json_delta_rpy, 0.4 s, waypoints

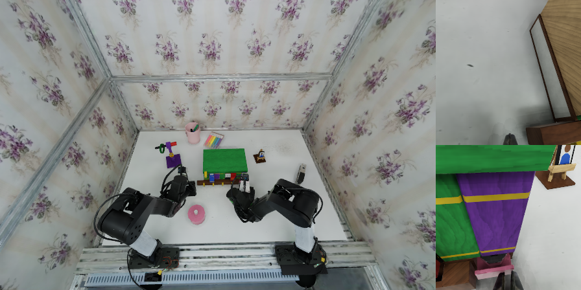R 327 -104 21, 89 -17 -42, -16 -99 6, 9. L 333 173 31, 75 -26 -61, -9 -95 29, 0. Camera -118 48 884, 64 -2 -77, -2 -100 0

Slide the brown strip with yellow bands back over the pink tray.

{"right": {"position": {"x": 12.4, "y": 7.9, "z": 3.8}, "rotation": {"roll": 1.6, "pitch": -1.3, "yaw": 0.4}}, "left": {"position": {"x": -0.1, "y": -0.1, "z": -0.1}, "rotation": {"roll": -0.1, "pitch": 0.0, "yaw": 0.0}}}
